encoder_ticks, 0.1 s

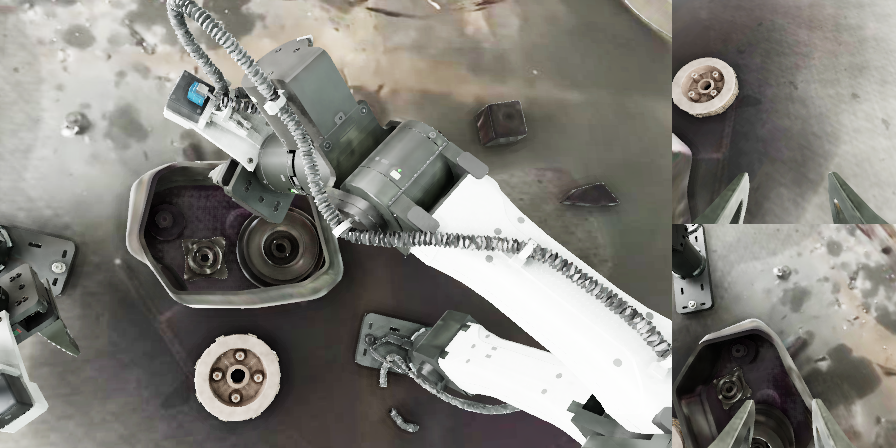R joints 60 79 63 -41 -11 -15, 148 30 164, 10 57 -82, 98 -19 -2, 42. L joints -110 19 29 -58 15 16, -95 153 127, -46 -52 -71, -75 66 1, 57. Camera -1 -4 703, 20 -16 -97, 22 -95 21
2728,2942,2761,1584,1919,1875,42,800,2265,2381,1390,2221,2226,57

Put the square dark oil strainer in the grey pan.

2644,2895,2713,1497,1911,1854,44,800,2265,2381,1390,2221,2226,57
